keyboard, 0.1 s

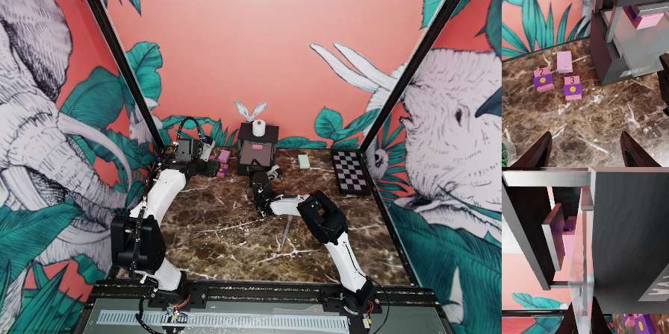R 23 712 624, -10 2 99, 2 100 -2, 8. L -158 658 564, 29 68 67, 93 -3 -38, 70. Camera 863, 1 77 64, 100 -1 0

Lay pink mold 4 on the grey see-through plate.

R> x3
